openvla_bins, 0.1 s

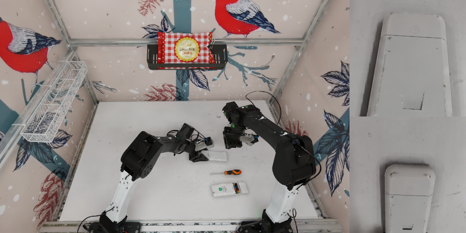R 255 143 901, -7 64 76, -3 76 -65, 16. L 161 198 970, 80 41 43, -3 75 -66, 56. Camera 885, 0 -64 -77

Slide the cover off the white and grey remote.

128 130 130 128 129 128 43 128 128 128 128 128 128 116
